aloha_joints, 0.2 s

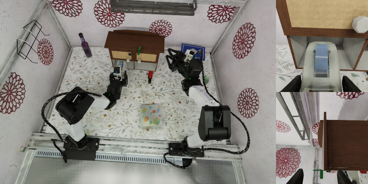R joints 5 92 56 35 -32 91, 463 -169 290, 79 61 1, 1 0 -100, 51. L joints -35 107 41 56 -33 -5, 427 112 140, 99 -3 -13, -3 -100 1, 62. Camera -122 -21 935, 46 1 -89, 5 -100 1
[-0.606, 1.859, 0.711, 0.977, -0.583, -0.096, 0.66, 0.083, 1.604, 0.973, 0.603, -0.560, 1.588, 0.54]

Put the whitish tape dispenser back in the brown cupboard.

[-0.599, 1.877, 0.717, 0.986, -0.564, -0.083, 0.48, 0.083, 1.604, 0.973, 0.603, -0.560, 1.588, 0.54]
